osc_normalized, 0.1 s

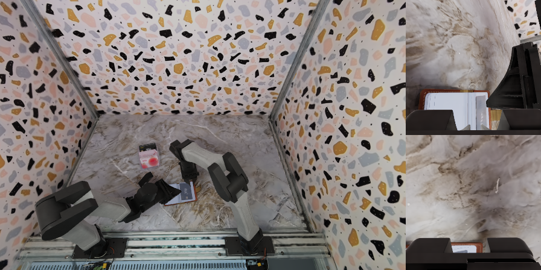R 265 -61 20, 1 -6 -100, 21 -98 6, 11. L 220 1 24, 67 -58 -48, 10 -56 82, 15. Camera -123 -90 870, 64 -3 -77, -2 -100 2

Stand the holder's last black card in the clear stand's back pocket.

[0.000, 0.000, 0.000, 0.000, 0.000, 0.000, 0.69, 0.004, -0.020, -0.001, -0.005, 0.000, -0.007, 0.57]
